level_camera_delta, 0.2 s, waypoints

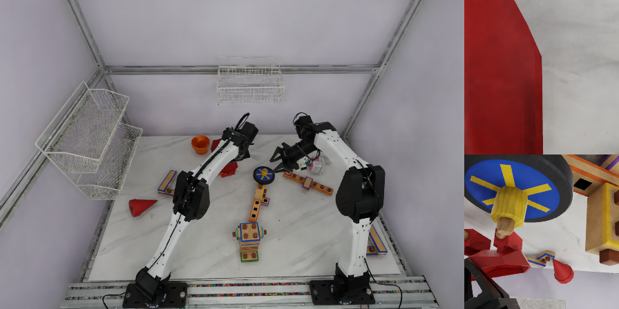R 168 711 545, -67 74 -1, 9 7 -99, 48. L 12 771 643, -11 86 49, 96 -4 29, 3. Camera 878, 0 76 65, 100 0 0

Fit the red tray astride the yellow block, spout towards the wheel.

R507503468508485485501 L505479505500497484497
